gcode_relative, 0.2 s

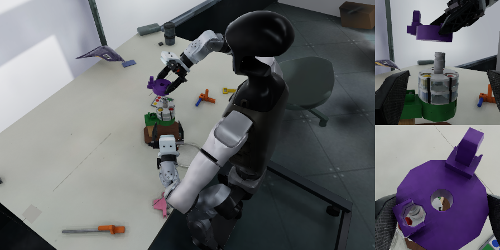R 323 -12 233, 39 73 -56, 87 -49 -4, 68. L 227 94 192, 56 -78 29, -81 -58 0, 69. Camera -109 506 825, 34 -54 -77, -84 -53 0

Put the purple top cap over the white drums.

T1 G91 G1 X-9.7 Y8.3 Z-3.7 A-2.2 B0.1 C4.3 S55.3
T2 G91 G1 X0.0 Y0.0 Z0.0 A-0.1 B0.0 C0.2 S69.6
